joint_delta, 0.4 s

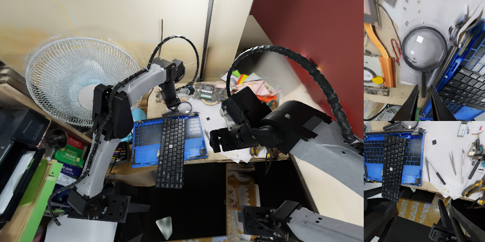R joints 40 76 65 -60 0 25, 219 -128 163, 25 21 -95, 27 -95 -14, 93. L joints -27 145 132 -75 3 37, 441 81 36, 1 -5 -100, -90 -45 2, 24. Camera 17 -15 623, 51 7 -86, 7 -100 -4

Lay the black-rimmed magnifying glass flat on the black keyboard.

R500500500500500500501 L501493460538498511501
